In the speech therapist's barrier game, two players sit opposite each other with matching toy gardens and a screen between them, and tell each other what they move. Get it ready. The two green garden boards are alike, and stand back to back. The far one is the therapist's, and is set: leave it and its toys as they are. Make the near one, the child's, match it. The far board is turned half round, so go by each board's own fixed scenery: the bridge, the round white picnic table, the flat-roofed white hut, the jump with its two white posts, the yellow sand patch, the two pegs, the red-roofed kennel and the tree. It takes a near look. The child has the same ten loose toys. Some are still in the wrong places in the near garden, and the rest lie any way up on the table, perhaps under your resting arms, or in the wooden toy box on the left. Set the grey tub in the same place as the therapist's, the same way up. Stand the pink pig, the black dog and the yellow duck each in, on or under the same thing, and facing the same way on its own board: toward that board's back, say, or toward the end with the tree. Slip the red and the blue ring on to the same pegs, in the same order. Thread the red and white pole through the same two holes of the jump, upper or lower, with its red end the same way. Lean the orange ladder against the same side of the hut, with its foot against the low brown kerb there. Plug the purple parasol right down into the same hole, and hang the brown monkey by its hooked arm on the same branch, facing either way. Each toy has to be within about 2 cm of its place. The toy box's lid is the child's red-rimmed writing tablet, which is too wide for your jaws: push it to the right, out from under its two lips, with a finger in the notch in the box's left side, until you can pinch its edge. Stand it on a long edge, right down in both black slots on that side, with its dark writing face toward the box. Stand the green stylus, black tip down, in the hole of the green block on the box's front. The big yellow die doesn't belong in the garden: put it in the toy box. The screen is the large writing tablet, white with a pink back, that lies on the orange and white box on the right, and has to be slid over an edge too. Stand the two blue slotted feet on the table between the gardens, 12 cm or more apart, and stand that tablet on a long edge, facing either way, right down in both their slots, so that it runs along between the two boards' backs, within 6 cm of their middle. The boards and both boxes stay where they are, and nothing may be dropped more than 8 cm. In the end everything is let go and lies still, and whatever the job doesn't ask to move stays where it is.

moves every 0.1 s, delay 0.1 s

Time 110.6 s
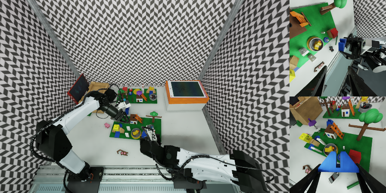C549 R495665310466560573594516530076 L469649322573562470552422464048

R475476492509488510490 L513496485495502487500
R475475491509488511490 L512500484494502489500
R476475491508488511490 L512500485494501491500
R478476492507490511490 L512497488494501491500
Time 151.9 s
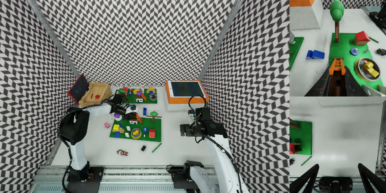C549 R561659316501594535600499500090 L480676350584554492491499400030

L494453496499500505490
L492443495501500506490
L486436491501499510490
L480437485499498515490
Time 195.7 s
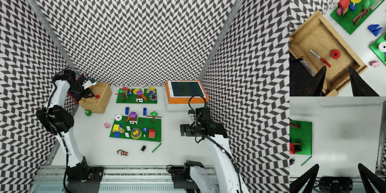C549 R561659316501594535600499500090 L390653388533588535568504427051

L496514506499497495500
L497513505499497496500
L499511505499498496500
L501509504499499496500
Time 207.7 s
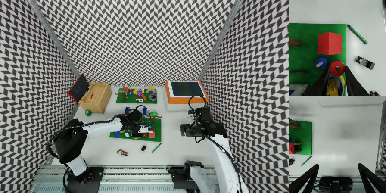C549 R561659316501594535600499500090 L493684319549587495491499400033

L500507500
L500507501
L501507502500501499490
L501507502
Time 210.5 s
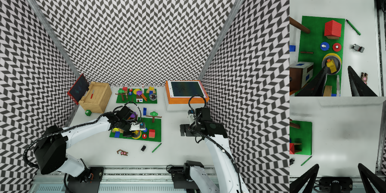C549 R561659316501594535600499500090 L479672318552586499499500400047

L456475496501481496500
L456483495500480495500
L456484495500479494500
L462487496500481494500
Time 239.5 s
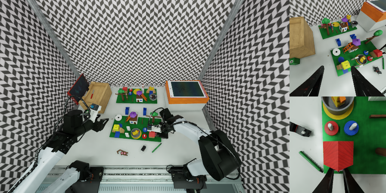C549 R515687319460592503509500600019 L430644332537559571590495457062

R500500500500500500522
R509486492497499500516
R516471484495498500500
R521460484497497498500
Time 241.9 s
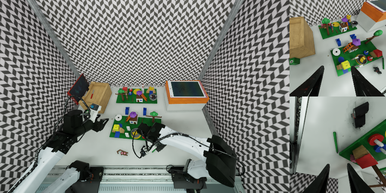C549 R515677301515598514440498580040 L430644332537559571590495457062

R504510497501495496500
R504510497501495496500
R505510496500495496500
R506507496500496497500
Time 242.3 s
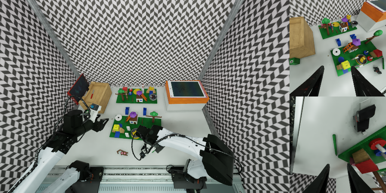C549 R514680301516597517437497578040 L430644332537559571590495457062

R507504497499497497500
R507502497499498498500
R508502496499498497500
R508502496499498497500
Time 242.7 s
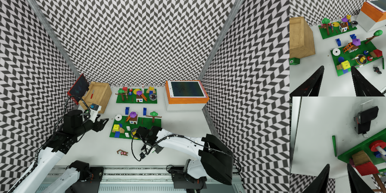C549 R514681301516597518436497577040 L430644332537559571590495457062

R508502496498498497500
R507501496498498498500
R506500497
R505499498
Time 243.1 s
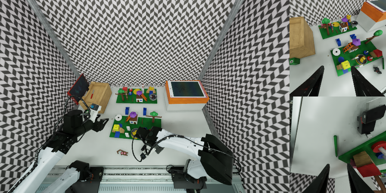C549 R515682301517597518435498576040 L430644332537559571590495457062

R503498499
R502498499
R500498499
hold
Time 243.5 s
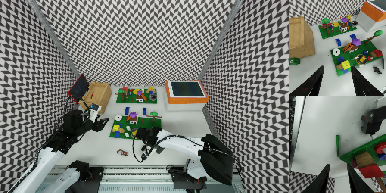C549 R516682300518597517434499575040 L430644332537559571590495457062

hold
hold
hold
R501509505501502501485
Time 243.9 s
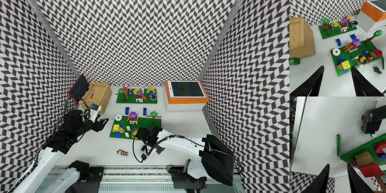C549 R516682300518597517434499575040 L430644332537559571590495457062

R502517509502502502485
R501518510502502502491
R500518509
R497517508
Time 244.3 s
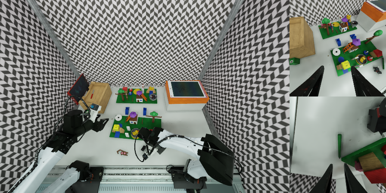C549 R518685301518597517435499576026 L430644332537559571590495457062

R500519506501500501500
R499516506
R499514506500501500500
R498513506
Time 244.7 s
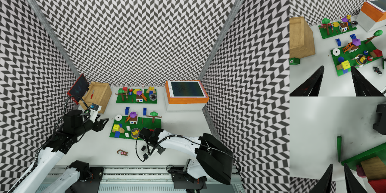C549 R519689301518597517436498576026 L430644332537559571590495457062

R500514505
R500511504
R500511502500499500500
R500511500500499499500
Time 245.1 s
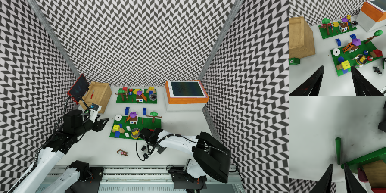C549 R519691302518597517436499577026 L430644332537559571590495457062

R500510500
R499508501
R498506502
R498505502
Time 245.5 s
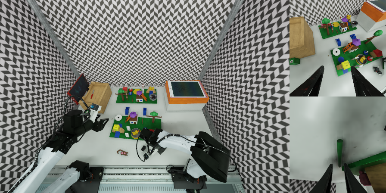C549 R519692302519597517436499577026 L430644332537559571590495457062

R498505502
R499505502
R499504502
R499502501
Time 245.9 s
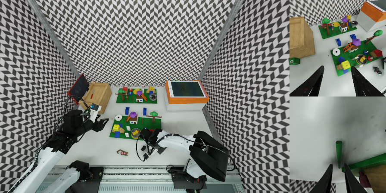C549 R519693302519597516436500577026 L430644332537559571590495457062

hold
hold
hold
hold
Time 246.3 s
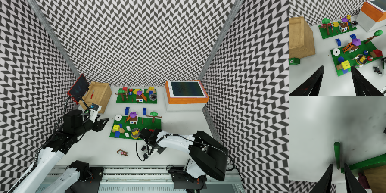C549 R519693302519597517436499577026 L430644332537559571590495457062

R501500500500500500475 L500500500500500500463
R501500500500500500475 L500500500500500500463
R501500500500500500490 L500500500500500500480
R501500499499499500494
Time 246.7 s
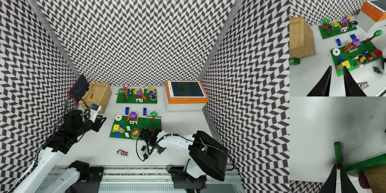C549 R519694302519597517436499577007 L430644332537559571590495457026

R501500499499499500494
R500500499499499500494
R500485495498501501494
R500471492496503501494
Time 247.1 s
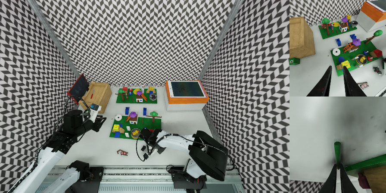C549 R519694302519597517435499576007 L430644332537559571590495457025

R500467493497503501494
R489460496496508507494
R485460495494512511494
R477465495491517514494 L503501498501501499500
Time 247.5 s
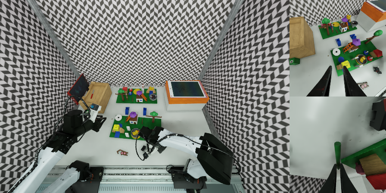C549 R518685302517597515437499577007 L430644332537559571590495457025

R472471497489520516494 L507502497501503497500
R470475497488521517494 L516500489501505489500
R469476497487522517494 L525496483501507481500
R467475497486522517494 L532492477500509476500
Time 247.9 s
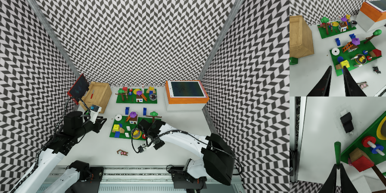C549 R511677302505600506451497587007 L431645330540558571590492456025

R466473497486522517494 L535489475499509475500
R465472498485522517494 L536488474497510475500
R465471498485522517494 L536489473496510475500
R464470499484521518494 L535490472494510475500
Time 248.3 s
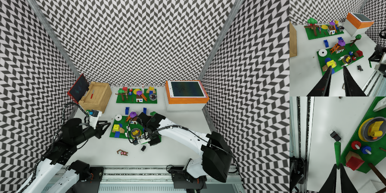C549 R502670303490599496468501595007 L441643322558546567582473449025

R464468499484521518494 L534490470493511476500
R464468500484520518494 L532490470493512477500
R464467502484519518494 L530491470493512477500
R473475501487514514494 L521493480495509483500
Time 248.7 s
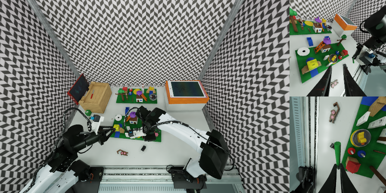C549 R493663304474596487486509599007 L451643313574536557567453443025

R480482502489512511494 L519497483494508486500
R485487502491510509494 L517500486494507488500
R486488505493509508494 L517504486494508489500
R486488505495507507494 L513501488496506492500
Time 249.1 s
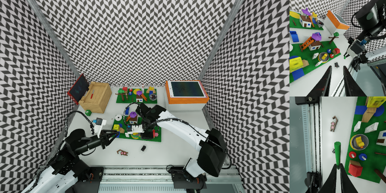C549 R489660304467593482495517598007 L456644308581530550558442442025

R487488504497505507494 L512497493498505493500
R488489504498503506494 L513495495499504493500
R489489504498503506494 L513498496498504494500
R490489504499502506494 L512501497498504495500
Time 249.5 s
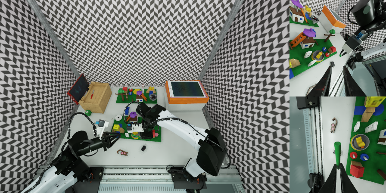C549 R489660304465592480499520598007 L460646305586527544550436442025

R490489504499502506494 L511500499498503496500
R491491504500502505494 L510500499499502496500
R494494502500501504494 L511499498499503496500
R496497501 L508499499500502497500
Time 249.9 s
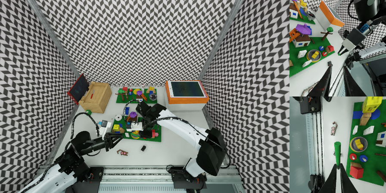C549 R487658305462590480499521598007 L463647304587526541547433443025

R498499501 L505498501
L502497501
L501498501
hold
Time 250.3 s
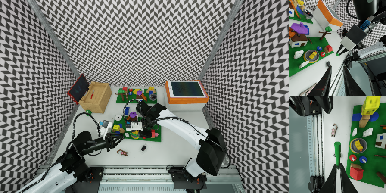C549 R486657305460589480499521598007 L464647304589524540544431442025

hold
hold
hold
hold
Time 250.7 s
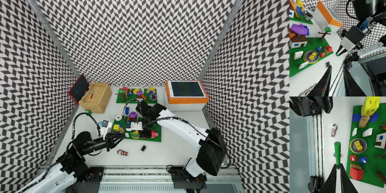C549 R486657305460589480499521598007 L464647304589523540544432442025

hold
L510497506501498499500
L519494513503497497500
L517494513503497497500
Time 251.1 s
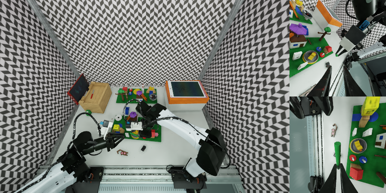C549 R486657305460589480499521598007 L465647304589523539544431442025

L517490515504496496500
L517484513505497495500
L516483510505498495500
L514486510503498497500
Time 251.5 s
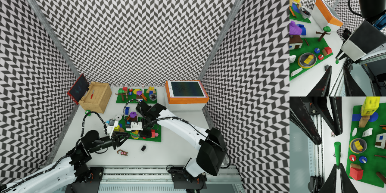C549 R486657305460589480499521598007 L471649306589524539544431442025

L512484510504498496500
L510481509504499496500
L507485507504499496500
L505488505503499497500
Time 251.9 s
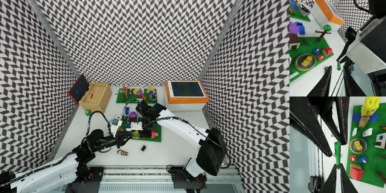C549 R486657305460589480499521598007 L475652308588526539545431444025

L504491503502499498500
L503496502
L502499502500499500500
L501500502
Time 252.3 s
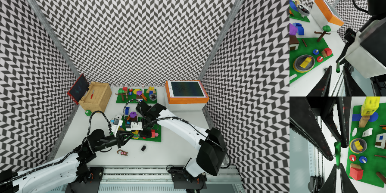C549 R486657305460589480499521598007 L476651309588525539545431443025

hold
L501498501
L501498501
L500498501
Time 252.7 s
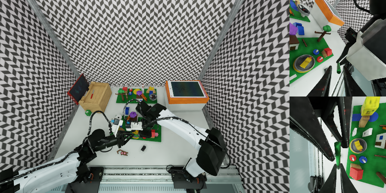C549 R486657305460589480499521598007 L477652309588525540545431443025

L500498501
L500497501
L500497501
L500497501
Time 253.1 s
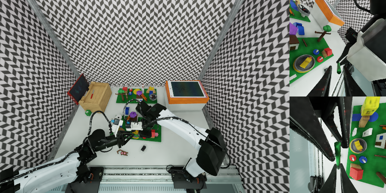C549 R486657305460589480500521598007 L477652309588525540546431444025

L500498500
L500498500
L500498500
L500498500
L500498500
L500498500
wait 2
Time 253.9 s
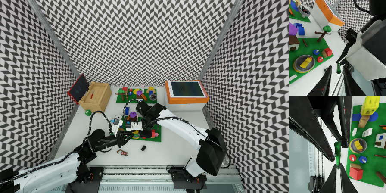C549 R486658305460589480500521598007 L477652309588525540546431444025

hold
L500499500500501500474
L500499500500501500474
L500499501500500500490
L500500500500500501494
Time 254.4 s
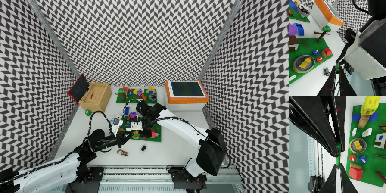C549 R486658305460590481500521598007 L477651309588525540545431443007

L500500500500500501494
L500500501500500501494
hold
hold
hold
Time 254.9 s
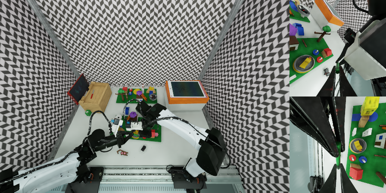C549 R486657305460589481500521598007 L477651309588525540545431443007

hold
hold
R501500499500500499515
R501500499500500499515
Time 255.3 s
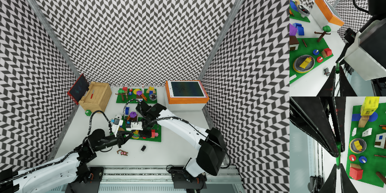C549 R486657305460589481500521598008 L477651309588525540545431443007

R501500499500500499513
hold
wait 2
R510489496497498498500
R520478493495497496500
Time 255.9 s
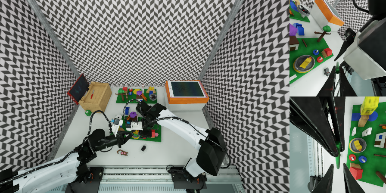C549 R486658305461590481500521598021 L477651309588526540546432443007

R520477492495496496500
R515473502499498500500 L498505498500501502494
R509471509501500503500 L495509496499502504494
R504474511502501504500 L495509496499502505494
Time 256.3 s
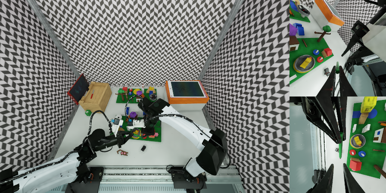C549 R491650306463590479500523597021 L477652309588526540546432443007

R502483506502500503500 L481510501500499509494
R501495498 L468509506501496514494
R501499496 L469506507501496513494
R500499497 L467504507501496514494
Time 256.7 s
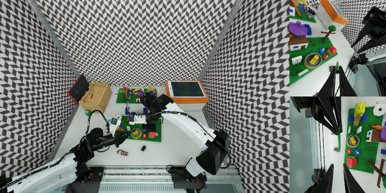C549 R491645309460590482501520598021 L472653310585531542552436444007

R499499498 L465508507501496515494
R499499498 L462507508501494515494
R499499498 L461505509502494515494
R499499498 L462505510502495516494
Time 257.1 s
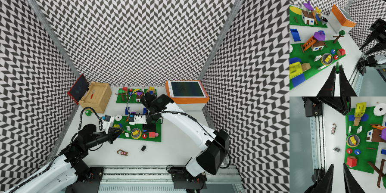C549 R491645309461590482501520598021 L461651315576539552564445446007

R499499499 L464506510501495515494
L465507511500496515494
L465506512500496514494
R499499499 L465505514500496514494
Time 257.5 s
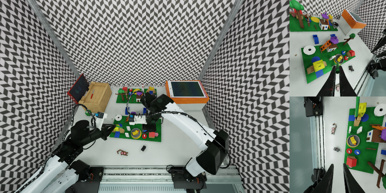C549 R491645309461590481500520598021 L447649322563546562577459452007

L465505515500496513494
L466505516499496513494
L465504517499496512494
L476503511499499509494
